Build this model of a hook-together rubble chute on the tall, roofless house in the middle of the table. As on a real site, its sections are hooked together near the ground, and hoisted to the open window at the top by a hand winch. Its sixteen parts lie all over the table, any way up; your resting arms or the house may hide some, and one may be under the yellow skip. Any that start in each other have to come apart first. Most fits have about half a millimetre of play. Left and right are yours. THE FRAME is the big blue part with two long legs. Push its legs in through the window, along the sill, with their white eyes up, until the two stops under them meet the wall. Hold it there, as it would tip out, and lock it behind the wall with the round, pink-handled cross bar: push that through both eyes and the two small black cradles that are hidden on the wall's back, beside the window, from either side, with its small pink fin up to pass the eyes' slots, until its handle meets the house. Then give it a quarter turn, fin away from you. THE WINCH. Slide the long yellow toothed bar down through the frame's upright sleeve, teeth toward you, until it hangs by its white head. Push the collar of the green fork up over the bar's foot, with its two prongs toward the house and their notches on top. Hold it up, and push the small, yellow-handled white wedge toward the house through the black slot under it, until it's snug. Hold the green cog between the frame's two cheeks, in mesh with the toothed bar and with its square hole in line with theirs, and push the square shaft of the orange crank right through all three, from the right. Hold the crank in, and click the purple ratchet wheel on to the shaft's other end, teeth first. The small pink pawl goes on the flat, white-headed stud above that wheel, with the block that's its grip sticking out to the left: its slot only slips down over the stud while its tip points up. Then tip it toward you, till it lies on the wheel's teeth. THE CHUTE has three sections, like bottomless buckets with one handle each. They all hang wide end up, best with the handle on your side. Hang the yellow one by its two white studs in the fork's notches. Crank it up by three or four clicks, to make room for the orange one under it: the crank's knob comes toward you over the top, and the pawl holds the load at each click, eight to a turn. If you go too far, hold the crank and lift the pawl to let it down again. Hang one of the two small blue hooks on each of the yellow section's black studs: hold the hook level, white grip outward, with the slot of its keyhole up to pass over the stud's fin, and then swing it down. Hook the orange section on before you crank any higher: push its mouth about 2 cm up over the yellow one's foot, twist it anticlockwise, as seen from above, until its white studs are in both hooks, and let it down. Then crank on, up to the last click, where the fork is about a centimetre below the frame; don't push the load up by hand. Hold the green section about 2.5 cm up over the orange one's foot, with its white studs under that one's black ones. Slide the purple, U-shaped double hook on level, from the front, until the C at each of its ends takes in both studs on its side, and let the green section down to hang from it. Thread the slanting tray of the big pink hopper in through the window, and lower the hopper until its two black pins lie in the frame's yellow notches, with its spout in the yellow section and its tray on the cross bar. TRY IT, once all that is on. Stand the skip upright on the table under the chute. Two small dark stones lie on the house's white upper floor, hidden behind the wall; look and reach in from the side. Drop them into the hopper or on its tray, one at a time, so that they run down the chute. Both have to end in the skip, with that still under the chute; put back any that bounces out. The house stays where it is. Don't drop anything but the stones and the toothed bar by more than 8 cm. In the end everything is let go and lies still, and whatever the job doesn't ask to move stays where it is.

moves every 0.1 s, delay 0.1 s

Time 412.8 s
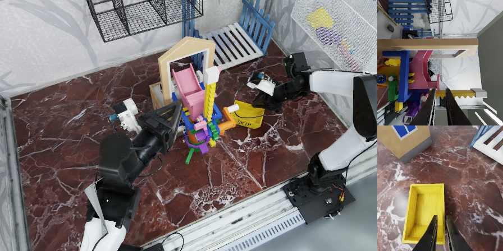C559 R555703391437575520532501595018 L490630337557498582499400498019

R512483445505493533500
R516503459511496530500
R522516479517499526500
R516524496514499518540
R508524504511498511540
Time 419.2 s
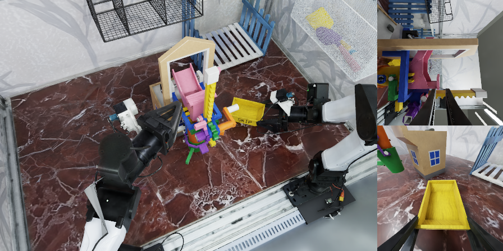C559 R557703380410535526527498596078 L490630337557498582499400498019

R464508460501466501490
R463509465498468500490
R464511470495471499490
R467512472493474498490
R471511476493478498490
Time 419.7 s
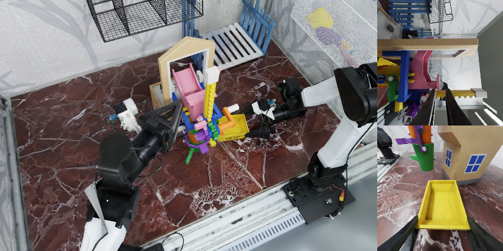C559 R540705369408535484480493598078 L490630337557498582499400498019

R473510479493482498490
R475508484493488498490
R474507486494493498490
R474505486494497498490
R473504487494500498490
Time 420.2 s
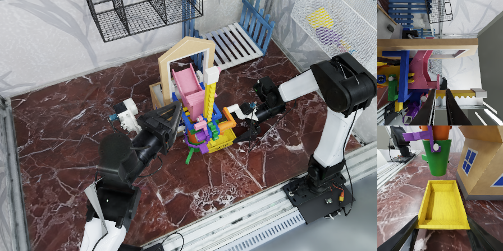C559 R528707363414535463459495591078 L490630337557498582499400498019

R474504487494503498490
R474503488495504498490
R473501490498504499490
R472499493500504499490
R476501495501504499490
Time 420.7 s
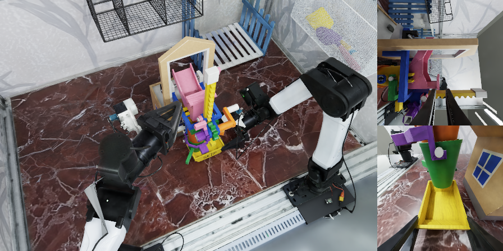C559 R518708356415533459456500590078 L490630337557498582499400498019

R480502496501504498490
R487506498501504497490
R492509498500504497490
R497514499499503496490
R500517498499503496490
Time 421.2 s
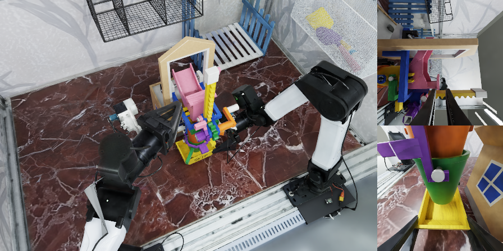C559 R511706353415531459456498590078 L490630337557498582499400498019

R501517498499503496490
R501513499499503496490
R501511500500503496490
R501510500500503496490
R501510500500503496490
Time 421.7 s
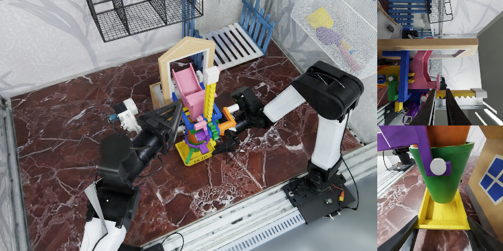C559 R511708353415532458456499590078 L490630337557498582499400498019

R501510500500503497490
R502509500500502497490
R501507500
R500503501
hold
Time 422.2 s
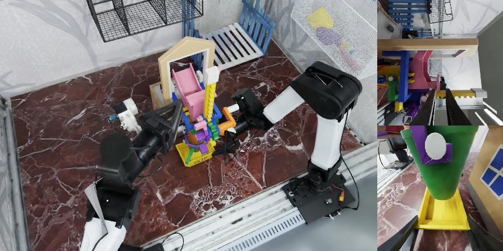C559 R511710353415534460458500591078 L490630337557498582499400498019

hold
hold
R500501500500500500514
R500501500500500500512
R500501500500500500511
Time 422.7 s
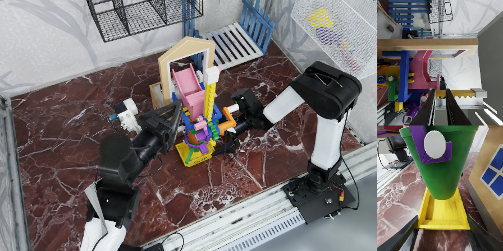C559 R511710353415534460458500591084 L490630337557498582499400498019

hold
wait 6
R515497500499498499500
R529494501499497499500
R532483511499498498500
R528468521500499499500
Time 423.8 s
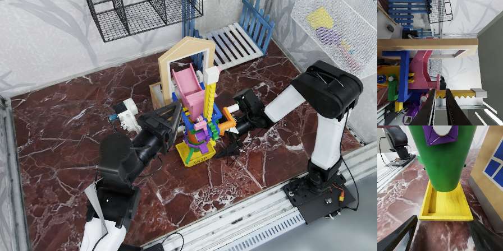C559 R515712354416537460458503591089 L490630337557498582499400498019

R518457524501498500500
R514454520500498499500
R511452514500497499500
R509448511500497500500
R507444512502497501460
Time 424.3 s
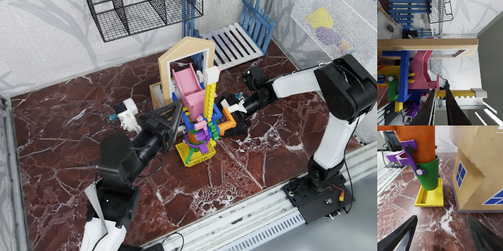C559 R520698367416540464459497591089 L490630337557498582499400498019

R507441514503498502460
R507441511503499503461
R507441509503499503481
R507440503503499503490
R508438499503499503500
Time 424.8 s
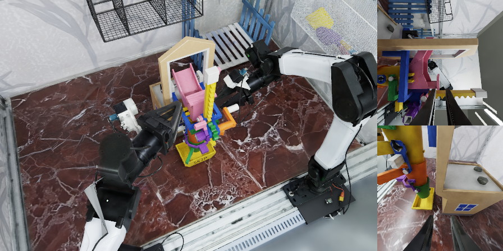C559 R519679376415540466458489590032 L490630337557498582499400498019

R510435495504500504500
R511432493504500504500
R512429492505500504500
R511428492505500504500
R511436492506500504500
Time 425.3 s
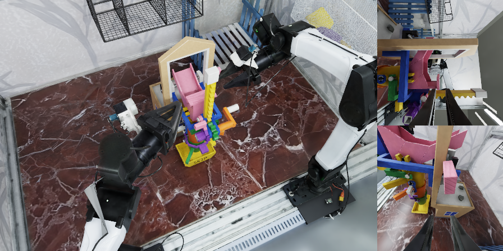C559 R520657378413540470459479589032 L490630337557498582499400498019

R510445493506500504500
R509463492503500503500
R508477491
R507487491
R507488491
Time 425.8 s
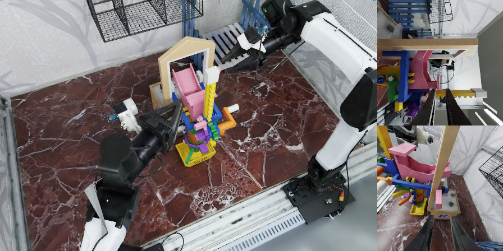C559 R521643379412539472460472587032 L490630337557498582499400498019

R506488492
R506488493
R505488494
R503490495
R501492497
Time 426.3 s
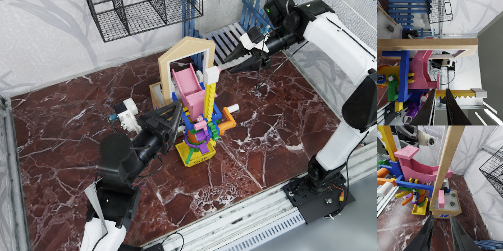C559 R523642378412539472460472587032 L490630337557498582499400498019

R500496498
hold
hold
hold
hold
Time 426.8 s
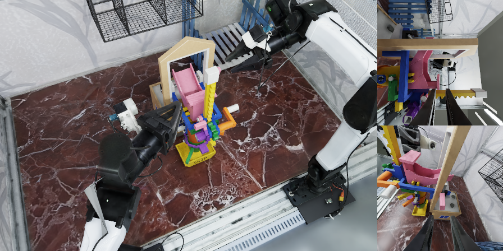C559 R523640377412537472460471587032 L490630337557498582499400498019

R496502503500501500500
R492502504501502501500
R487505503
R484508501
R481509498
R481510499
R485509501
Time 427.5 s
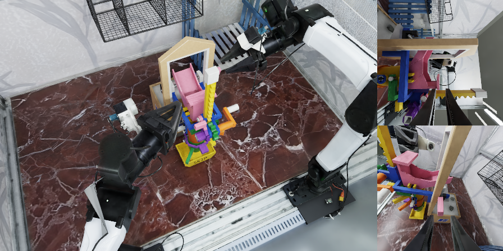C559 R519641376411535472461470587032 L490630337557498582499400498019

R488509502501503498500
R490510502501503497500
R490511501501502497500
R491511501501502497500
R495511501500502497500
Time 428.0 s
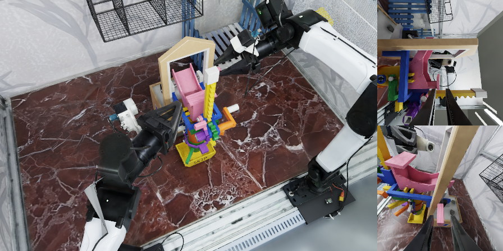C559 R515641375411534472461471587032 L490630337557498582499400498019

R498510500500501497500
R499508501501501497500
R499508501501501497500
R499508501501502497495
R499507501501502497495
R499507502501502497494
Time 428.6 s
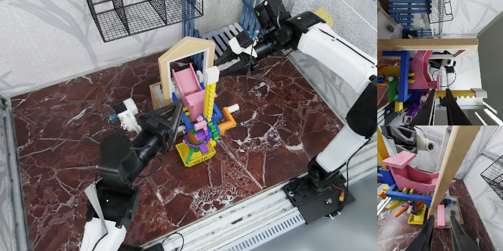C559 R514642374411534471461471587030 L490630337557498582499400498019

R499508502501502497500
R499508502501502497474
R499506502501501498476
R499502502501501499489
R499502502500501499489
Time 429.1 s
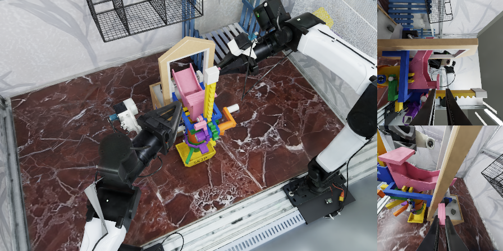C559 R514643374411536472461471587011 L490630337557498582499400498019

R499502502500501499489
R499502502
R499502502
R499502502
R499502502
R499502502
R500502502
R500502502
R500501501
hold
R497498505515500506490
R495495509530500513490
R495493510538500516490
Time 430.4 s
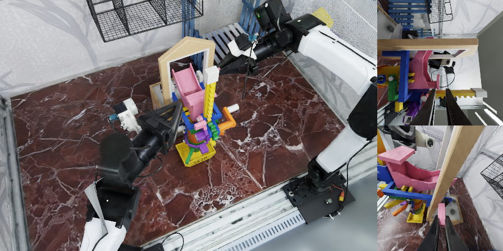C559 R514643374410535475462466586011 L490630337557498582499400498019

R495493509540500517490
R495492509540500517490
R495491508541500517490
R496490508541500517490
R496490507541500517490
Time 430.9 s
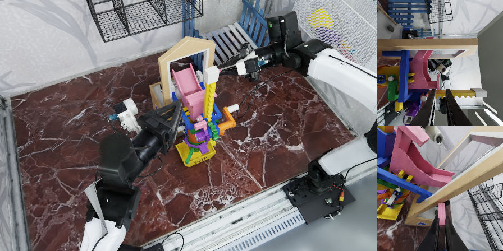C559 R514643374404525488473427563011 L490630337557498582499400498019

R496489506542500517490
R497489506542501517490
R497488505543501517490
R498488504543501517490
R498494503539501515490
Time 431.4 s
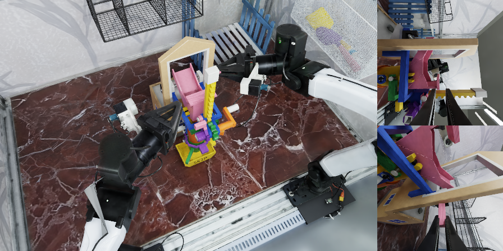C559 R514643374401509495490404526011 L490630337557498582499400498019

R498499503534500513490
R498500503524500509490
R498500503516500505490
R497500503509500502490
R497500503506500501490
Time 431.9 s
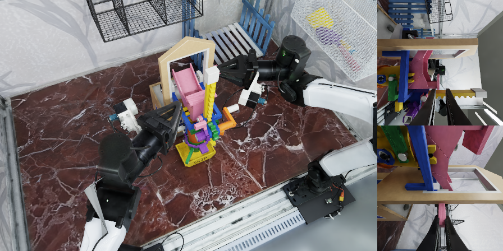C559 R514643374400497496503400497011 L490630337557498582499400498019

R497501503505500500490
R498500503505500500490
R497501503504500500490
R497500503504500500490
R498500503504500500490
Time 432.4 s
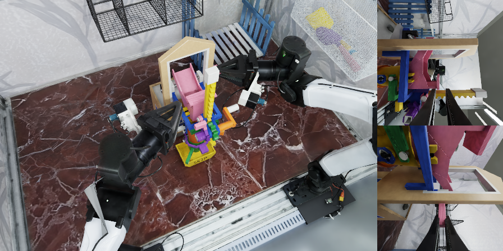C559 R514643374400497496503400495012 L490630337557498582499400498019

R498501503503500500490
R498501503503500500490
R498501503503500500490
R498501503
R499500502501500500490
R500500501500500500490
R500501501500500500514
R500500501500500500510
R500501501500500500508
hold
R501502499
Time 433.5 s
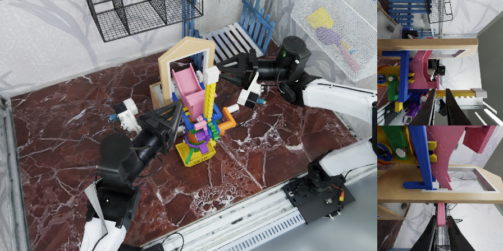C559 R514643375400496498504400494021 L490630337557498582499400498019

R501502499
R501502499
R501502499
hold
hold
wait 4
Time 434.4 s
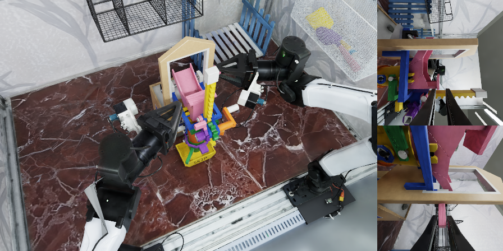C559 R514643375400496496504400495021 L490630337557498582499400498019

hold
R512501499499499500500
R524500497
R526501510493504500500
R522498519488508500500
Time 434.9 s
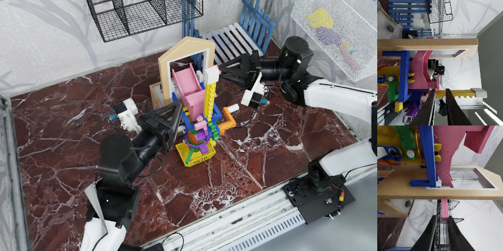C559 R518644376400497497503400496021 L490630337557498582499400498019

R507500533479512500500
R498502542474515499500
R491503552470518499500
R490502558469521499500
R490504556469521499518
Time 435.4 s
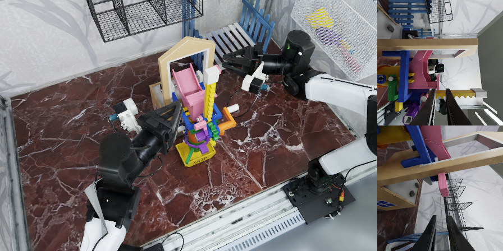C559 R520646388401501511502402520021 L490630337557498582499400498019

R491506554469520499518
R489510546469517497510
R487514540469515496500
R485519525468510493500
R483524513468506491500
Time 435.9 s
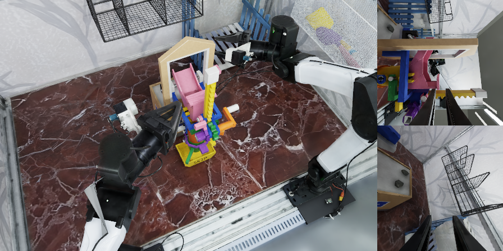C559 R515650407405513529504415552039 L490630337557498582499400498019

R483526498467501489500
R482525488468498488500
R483525481467497488500
R484525477467496487500
R485525474466496486500
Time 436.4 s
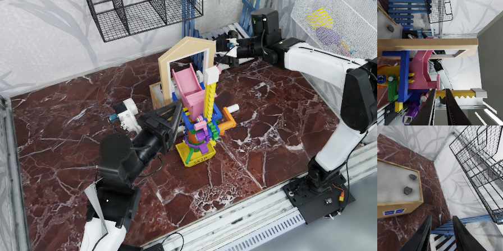C559 R508657406408535519493439579039 L490630337557498582499400498019

R486524472466495486500
R487521470467495486500
R488519469467494487500
R489516469469494488500
R489514469470495489500
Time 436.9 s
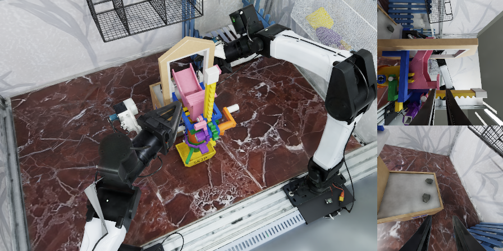C559 R501665398415553498481472594039 L490630337557498582499400498019

R489511474476495491500
R487507479481495493500
R491503485487497496500
R495500489491498498500
R498497491494499500500
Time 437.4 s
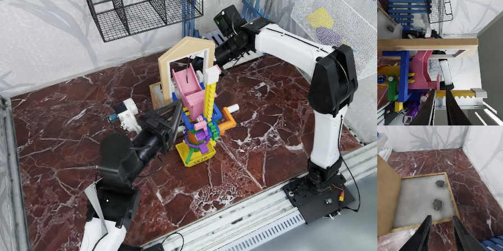C559 R497670393422560483475495597039 L490630337557498582499400498019

R497496494495499501500
R496495495496499502500
R496494495497499502500
R496495496498499502500
R497497497
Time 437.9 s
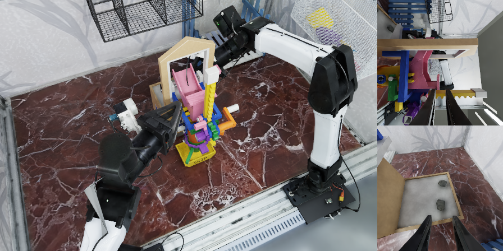C559 R497669391422560480475499597039 L490630337557498582499400498019

R498499499
hold
hold
hold
hold
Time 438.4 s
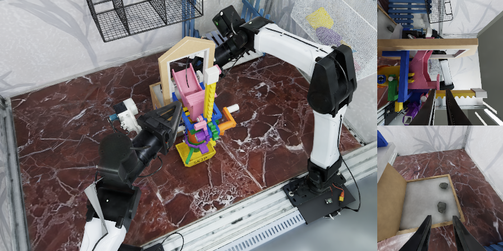C559 R497669391422559479474500597039 L490630337557498582499400498019

hold
R498502501
R495504502502500501500
R491507502
R487509501
R485513500
R485515499
R487517499
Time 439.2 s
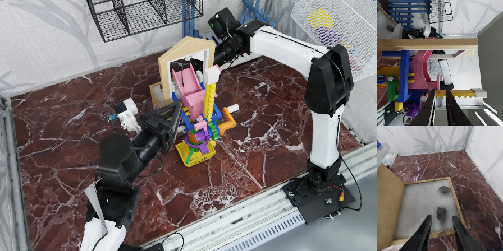C559 R493670390421558478473499596039 L490630337557498582499400498019

R489517500501502498500
R494514501
R498511502501502498500
R501509503
R502508504
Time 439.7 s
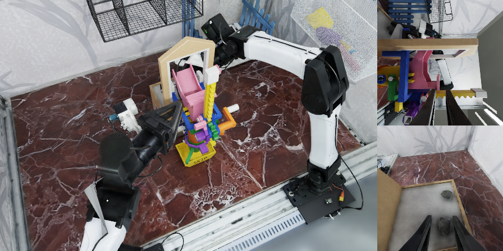C559 R489673388421557477472500596039 L490630337557498582499400498019

R502508504502502498496
R502508504
R503507505502502498495
R503506505502502498495
R502503505502501499495
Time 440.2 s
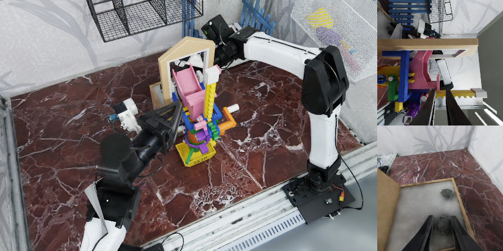C559 R489674388422558477473500596033 L490630337557498582499400498019

R502502504501501500495
R502502504501501500495
R501502504501501500495
R501502503501501499495
R501502502501501499495
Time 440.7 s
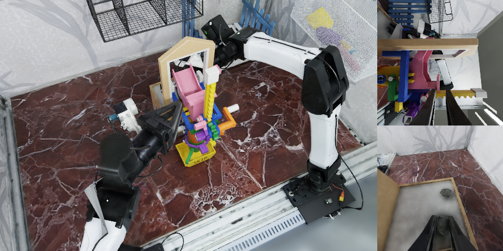C559 R489674388422558478473500596024 L490630337557498582499400498019

R501502502501501499495
R501502502501501500495
R501502501500500500495
R501502500500500499495
R503495498499500498508
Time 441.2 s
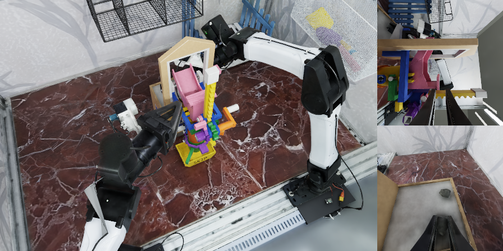C559 R489674388421558478473499596021 L490630337557498582499400498019

R504489496498500497500
R503480498499500498500
R501472500500500500500
R499475501
R499483499
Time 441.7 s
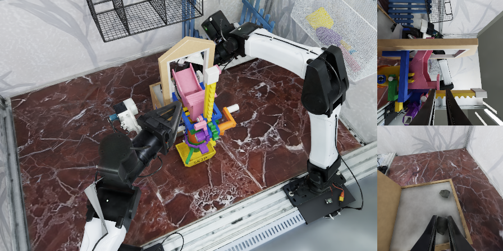C559 R489670389422560479474499596021 L490630337557498582499400498019

R500491498
R500493498
R500492499
R499491499
R499492499
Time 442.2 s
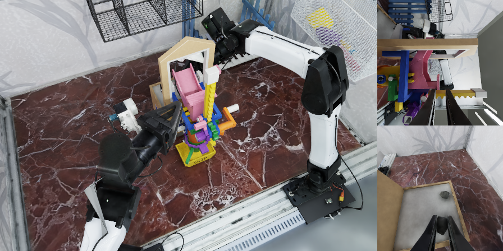C559 R490669389423560479474500596021 L490630337557498582499400498019

R499494499
R499497498
R499498498
R499498499
R500498499
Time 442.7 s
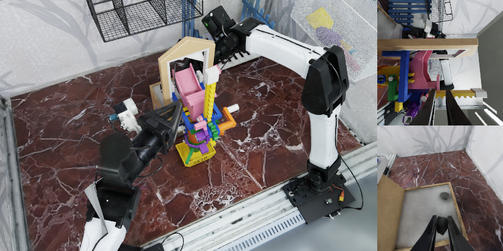C559 R490668389422560479474500596021 L490630337557498582499400498019

hold
R499499499
hold
hold
hold
R501495510508501502500 L486507511499492505515
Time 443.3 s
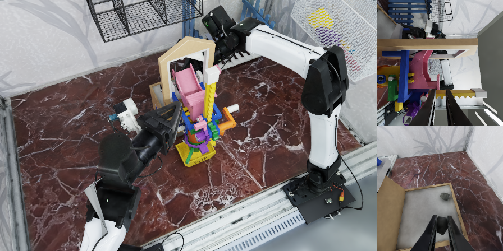C559 R489667388422559478473500596021 L490630337557498582499400498019

R502490520515502504500 L472513522499484509515
R504484526519504505500 L459519531498478513509
R507479531522505505500 L452521535498475515500
R510473530524506506500 L456523533497479519500
R512467529526507506500 L461522530497484522500
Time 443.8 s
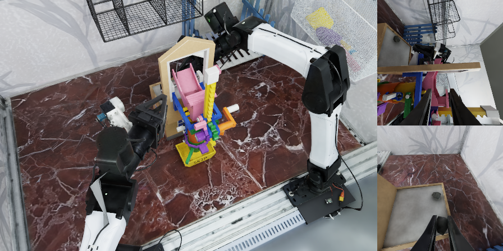C559 R490666394420558486475488596021 L479636345540506591510401502034

R515458525526509507500 L470517527497492527500
R515453522526510508500 L477513525498499531500
R515449514522510508500 L482512524497504532500
R514448507520510508500 L486516522495508533500
R514448499516510508500 L491517520495511532500
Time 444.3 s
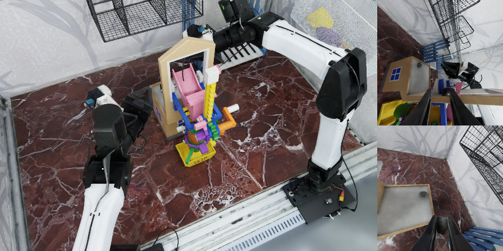C559 R494653400414552505484465592021 L468644357527522594540409510034

R515449494514511508500 L495517518494514531500
R515449491511511508500 L497517517494515530500
R515450489510511509500 L498516516494516530500
R514451486509511509500 L498517515494518530500
R514454485509511509500 L498518514493519529500
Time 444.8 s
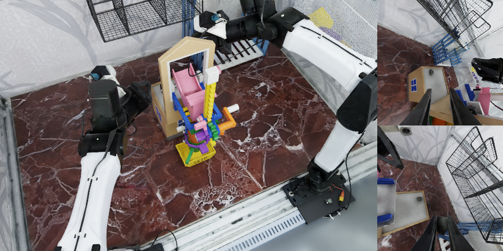C559 R499635396411542518495452588021 L466649366529538588571430507034

R515453485508511510500 L498519514493519529500
R516453485508511510500 L499520512492519529500
R517454484507511510500 L501520511492521528500
R517455483506511510500 L502520511492522528500
R518460480503511510500 L505520509493524526500
